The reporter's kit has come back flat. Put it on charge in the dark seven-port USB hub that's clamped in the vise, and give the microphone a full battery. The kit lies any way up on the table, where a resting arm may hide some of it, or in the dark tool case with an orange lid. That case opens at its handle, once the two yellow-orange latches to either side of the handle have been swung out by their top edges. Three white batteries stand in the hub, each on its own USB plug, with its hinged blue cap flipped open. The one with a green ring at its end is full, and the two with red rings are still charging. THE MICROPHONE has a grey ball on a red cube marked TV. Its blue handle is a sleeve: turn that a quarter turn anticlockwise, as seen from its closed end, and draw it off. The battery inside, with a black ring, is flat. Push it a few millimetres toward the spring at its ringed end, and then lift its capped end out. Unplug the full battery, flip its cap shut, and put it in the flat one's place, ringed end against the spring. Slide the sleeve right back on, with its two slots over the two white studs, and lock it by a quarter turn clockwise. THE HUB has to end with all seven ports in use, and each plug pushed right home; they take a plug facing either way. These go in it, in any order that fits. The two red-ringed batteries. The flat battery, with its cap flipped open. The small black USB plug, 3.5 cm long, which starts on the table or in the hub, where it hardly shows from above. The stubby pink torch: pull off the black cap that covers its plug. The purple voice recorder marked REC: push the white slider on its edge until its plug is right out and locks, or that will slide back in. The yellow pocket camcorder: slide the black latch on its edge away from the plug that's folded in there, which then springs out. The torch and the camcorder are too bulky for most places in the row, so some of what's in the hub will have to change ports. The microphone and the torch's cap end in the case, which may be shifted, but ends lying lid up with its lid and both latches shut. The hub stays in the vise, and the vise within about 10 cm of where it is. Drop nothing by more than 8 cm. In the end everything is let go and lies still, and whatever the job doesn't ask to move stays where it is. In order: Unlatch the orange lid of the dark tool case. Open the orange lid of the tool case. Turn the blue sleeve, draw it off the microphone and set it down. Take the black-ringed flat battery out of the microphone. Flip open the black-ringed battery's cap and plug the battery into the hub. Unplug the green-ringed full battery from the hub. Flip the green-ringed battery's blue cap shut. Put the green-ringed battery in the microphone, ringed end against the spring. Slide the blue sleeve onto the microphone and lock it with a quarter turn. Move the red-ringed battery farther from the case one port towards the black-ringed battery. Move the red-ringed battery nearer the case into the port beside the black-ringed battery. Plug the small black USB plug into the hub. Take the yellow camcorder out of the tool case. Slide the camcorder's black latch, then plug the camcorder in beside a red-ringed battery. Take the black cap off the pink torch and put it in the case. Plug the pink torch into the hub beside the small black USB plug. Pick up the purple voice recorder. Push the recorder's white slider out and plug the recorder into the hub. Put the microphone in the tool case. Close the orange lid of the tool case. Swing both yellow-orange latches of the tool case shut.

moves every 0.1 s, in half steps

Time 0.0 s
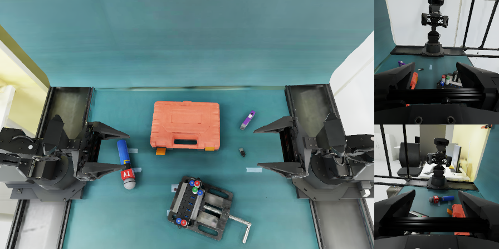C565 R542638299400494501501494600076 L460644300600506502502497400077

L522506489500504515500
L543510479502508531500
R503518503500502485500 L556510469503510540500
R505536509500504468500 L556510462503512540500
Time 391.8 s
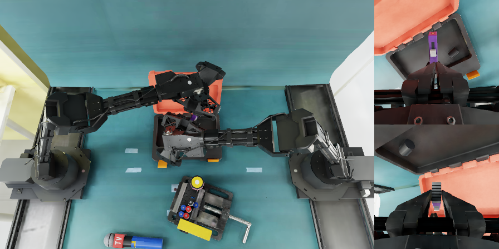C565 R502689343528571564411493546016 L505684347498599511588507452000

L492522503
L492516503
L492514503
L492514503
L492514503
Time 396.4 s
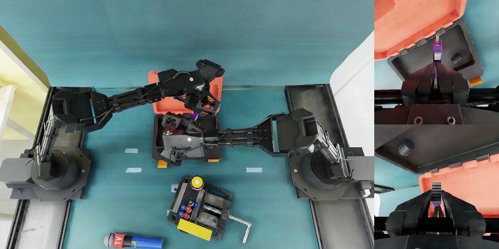C565 R502689343528571564411493546016 L505687352496599511588508454000

L502498494
L502498494
L501498496
hold
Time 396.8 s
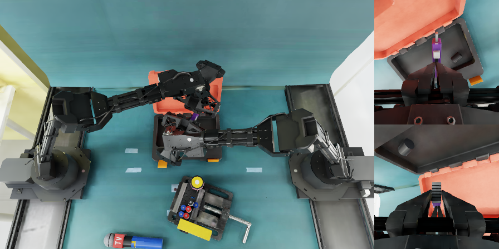C565 R502689343528571565411493546016 L505687351496599510588508453000

hold
hold
hold
L500498504
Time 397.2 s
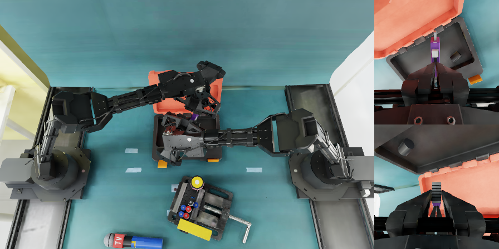C565 R502689343528571565411493546016 L505687350496599510588508453000

L500500506
hold
L500498504
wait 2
L499470497502500501540
L499440491500500500540
L499442491500500500540
R489496491502502505490 L506456490503506493531
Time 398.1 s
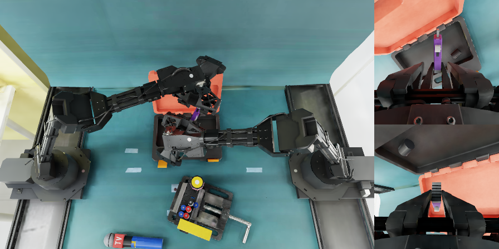C565 R502689343528571565412493546016 L504680350495599510588509454049

R480490481504504512490 L509468493507512488518
R465484464506506522490 L509472493510516485507
R456480454510506530490 L508476490510516485500
R453476446510506534490 L507482492510512487500
